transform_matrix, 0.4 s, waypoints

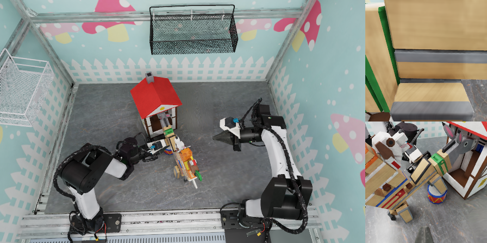R 263 -180 237, 12 91 -40, 99 -14 -1, 0. L 317 14 96, 45 -88 -16, -84 -36 -41, 30. Camera -105 -27 986, 51 -3 -86, -3 -100 2
right matrix: 0.062 0.991 0.122 0.263 0.399 -0.136 0.907 -0.180 0.915 -0.008 -0.404 0.237; gripper: 0.000
left matrix: -0.297 -0.840 0.454 0.317 -0.318 -0.361 -0.876 0.014 0.900 -0.405 -0.160 0.096; gripper: 0.030

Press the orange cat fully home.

right matrix: 0.060 0.991 0.121 0.263 0.399 -0.135 0.907 -0.180 0.915 -0.006 -0.404 0.238
left matrix: -0.216 -0.877 0.429 0.313 -0.361 -0.336 -0.870 0.017 0.907 -0.343 -0.244 0.067; gripper: 0.000
